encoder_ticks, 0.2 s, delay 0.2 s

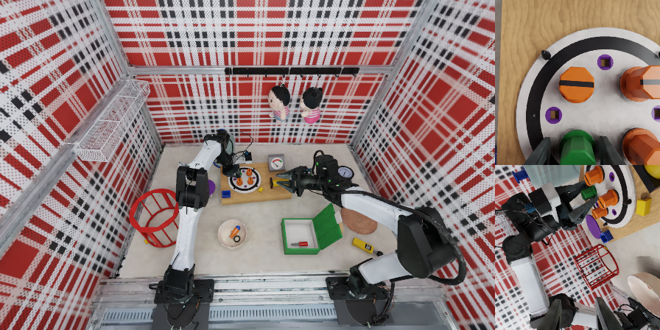R joints 21 84 51 6 -42 93, 339 -50 204, 37 86 -34, -46 -15 -87, 31. L joints -12 141 130 -70 28 71, 485 118 70, 3 -49 -87, -100 -7 1, 43. Camera -140 91 837, 66 -2 -75, -2 -100 1
2292,3000,2628,2118,1572,3101,31,1910,3652,3527,1255,2369,2859,43

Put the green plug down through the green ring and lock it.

2292,3000,2628,2118,1572,3101,32,1922,3647,3559,1212,2372,2871,94
